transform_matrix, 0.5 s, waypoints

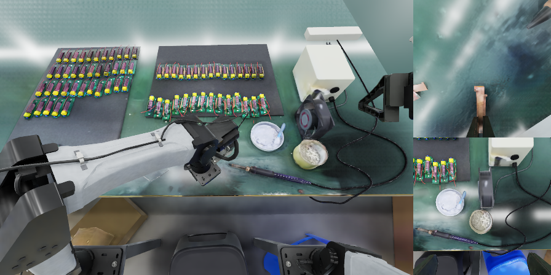R 279 -352 304, 46 0 -89, 0 -100 0, 92. L 238 -1 22, 0 0 -100, -80 -61 0, 6. Camera 85 -27 573, 44 2 -90, 0 -100 -2
right matrix: 0.885 -0.005 0.465 0.279 -0.006 -1.000 0.000 -0.352 0.465 -0.003 -0.885 0.304; gripper: 0.092
left matrix: 0.606 -0.796 -0.002 0.238 -0.796 -0.606 0.000 -0.001 -0.001 0.002 -1.000 0.022; gripper: 0.006

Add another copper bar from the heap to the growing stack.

right matrix: 0.885 -0.005 0.466 0.279 -0.006 -1.000 0.000 -0.352 0.466 -0.003 -0.885 0.305
left matrix: 0.606 -0.796 -0.002 0.238 -0.796 -0.606 0.000 -0.002 -0.001 0.002 -1.000 0.022; gripper: 0.018
